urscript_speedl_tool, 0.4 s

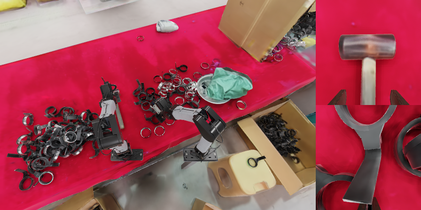R 5 948 434, -34 89 30, 67 0 74, 8. L -314 872 536, -22 77 60, 94 0 35, 53. Camera 978, 0 88 48, 100 0 0

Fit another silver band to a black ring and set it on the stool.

speedl(in_tool([-0.003, -0.001, -0.022, 0.00, -0.01, 0.00]), a=5) # right
rq_move(255) # right
speedl(in_tool([-0.015, 0.046, -0.014, -0.08, 0.00, 0.27]), a=5) # left
rq_move(224) # left
